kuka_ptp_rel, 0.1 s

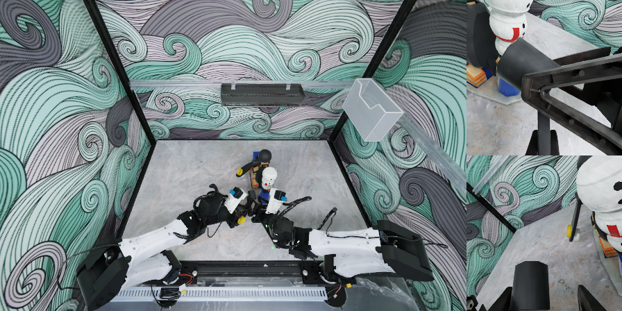R joints 72 73 26 34 47 46, 225 -23 191, 91 40 -14, 24 -77 -59, 55. L joints -47 64 28 9 16 -7, 196 15 155, 38 -82 -42, -83 -50 23, 8. Camera -138 68 869, 66 -1 -75, 0 -100 0

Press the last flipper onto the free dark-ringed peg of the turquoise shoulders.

R: PTP_REL {A1 -0.22, A2 0.53, A3 -0.02, A4 0.62, A5 -0.26, A6 0.04}
L: GRIP(0.0)
